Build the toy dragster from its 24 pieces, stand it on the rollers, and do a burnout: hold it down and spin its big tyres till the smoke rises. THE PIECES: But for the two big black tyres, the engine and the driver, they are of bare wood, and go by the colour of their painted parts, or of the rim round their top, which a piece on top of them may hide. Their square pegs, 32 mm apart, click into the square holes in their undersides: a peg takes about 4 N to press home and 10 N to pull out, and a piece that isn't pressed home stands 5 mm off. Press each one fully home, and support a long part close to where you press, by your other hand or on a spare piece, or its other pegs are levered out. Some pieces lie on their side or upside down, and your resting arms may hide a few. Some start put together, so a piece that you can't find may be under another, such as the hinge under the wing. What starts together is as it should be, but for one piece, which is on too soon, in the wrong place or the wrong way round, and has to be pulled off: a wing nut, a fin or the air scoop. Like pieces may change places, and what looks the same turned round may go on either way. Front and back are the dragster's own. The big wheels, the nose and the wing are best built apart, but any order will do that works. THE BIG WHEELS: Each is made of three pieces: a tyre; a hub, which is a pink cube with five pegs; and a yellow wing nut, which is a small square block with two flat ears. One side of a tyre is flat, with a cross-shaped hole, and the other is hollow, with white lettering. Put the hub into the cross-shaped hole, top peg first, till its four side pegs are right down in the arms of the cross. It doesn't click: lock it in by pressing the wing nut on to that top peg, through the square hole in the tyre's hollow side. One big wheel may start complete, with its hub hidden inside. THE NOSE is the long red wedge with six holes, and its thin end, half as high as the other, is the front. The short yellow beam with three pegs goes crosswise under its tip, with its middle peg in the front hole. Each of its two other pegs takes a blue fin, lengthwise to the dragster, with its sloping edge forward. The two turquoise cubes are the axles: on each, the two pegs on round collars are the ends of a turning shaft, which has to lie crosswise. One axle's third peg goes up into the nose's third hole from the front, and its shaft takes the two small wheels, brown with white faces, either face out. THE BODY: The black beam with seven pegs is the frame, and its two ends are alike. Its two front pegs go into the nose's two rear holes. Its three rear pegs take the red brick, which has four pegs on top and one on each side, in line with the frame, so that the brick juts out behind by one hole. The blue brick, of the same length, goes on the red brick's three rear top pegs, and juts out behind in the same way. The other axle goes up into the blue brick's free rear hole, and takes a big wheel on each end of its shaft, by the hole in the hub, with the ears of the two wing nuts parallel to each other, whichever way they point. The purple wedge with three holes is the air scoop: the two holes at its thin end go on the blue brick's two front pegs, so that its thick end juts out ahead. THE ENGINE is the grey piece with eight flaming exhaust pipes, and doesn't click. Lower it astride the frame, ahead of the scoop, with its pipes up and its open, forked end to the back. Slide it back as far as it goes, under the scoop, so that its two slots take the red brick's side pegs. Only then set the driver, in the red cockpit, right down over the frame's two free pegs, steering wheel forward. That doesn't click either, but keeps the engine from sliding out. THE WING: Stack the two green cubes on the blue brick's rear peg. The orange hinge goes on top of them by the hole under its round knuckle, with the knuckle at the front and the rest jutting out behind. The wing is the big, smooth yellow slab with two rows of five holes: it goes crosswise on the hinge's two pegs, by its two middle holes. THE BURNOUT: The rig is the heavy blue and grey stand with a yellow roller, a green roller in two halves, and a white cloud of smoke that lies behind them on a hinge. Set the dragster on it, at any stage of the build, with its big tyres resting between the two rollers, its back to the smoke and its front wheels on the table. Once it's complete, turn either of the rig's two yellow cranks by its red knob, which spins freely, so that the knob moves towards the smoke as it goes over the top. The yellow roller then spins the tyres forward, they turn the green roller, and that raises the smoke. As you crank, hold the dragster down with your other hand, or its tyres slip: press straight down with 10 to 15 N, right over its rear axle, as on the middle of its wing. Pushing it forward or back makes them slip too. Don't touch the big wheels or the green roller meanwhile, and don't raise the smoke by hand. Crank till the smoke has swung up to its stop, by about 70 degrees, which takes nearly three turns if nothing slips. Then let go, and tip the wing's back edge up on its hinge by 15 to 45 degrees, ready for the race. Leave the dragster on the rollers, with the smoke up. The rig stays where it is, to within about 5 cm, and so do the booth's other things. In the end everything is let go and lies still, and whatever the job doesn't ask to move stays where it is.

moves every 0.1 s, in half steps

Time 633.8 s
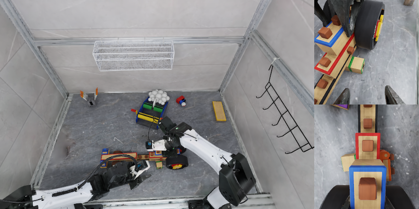C552 R512705326476597499497500600031 L494705303579550536541500409045

R508516494496500496490
R512516493496500494490
R514522491494500492490
R523530485493500488490
R531540481489502481490
R539546476487502477490
R547554470483502473490
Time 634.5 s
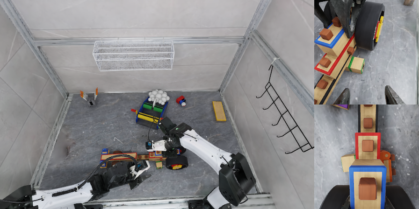C552 R512705325476597499497500600031 L494705303579550536541500409045

R554562464481502469490
R558566463478500465490
R564570455476500463490
R574574449472500457490
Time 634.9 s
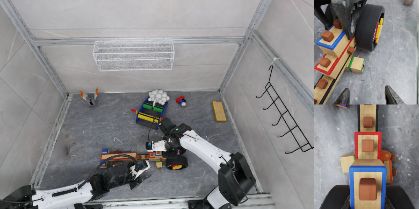C552 R512706325476597499497500600031 L494705303579550536541500409045

R574578449472500457490
R574580449472500457490
R560566459478500465490
R545550468483500473490
R533538477489500481490
R519524489492500490490
R502504498500500500490
R488484507506500508490
R490486508504500506490
R492486506504500506490
R494492504504500504490
R498496502502500502490
R498496502
R498496502
R498496502
R498496502
R498496502
R498496502
R498496502
R498496502
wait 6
R498498502500500500515 L488506499494490508500
R498498502500500500515 L478512497487480515500
R498498502500500500514 L468512497483468519500
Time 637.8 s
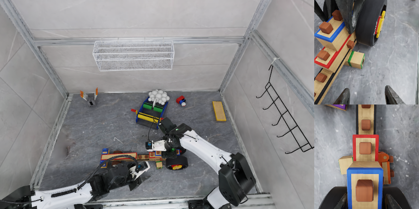C552 R512706326474597501497499600044 L492707302575555537545500410045

R504500496 L464506500481458519500
R521478487494498494500 L458508506479452519506
R537454480490496494500 L450514508479448521506
R545430480490500494500 L444524507477446523506
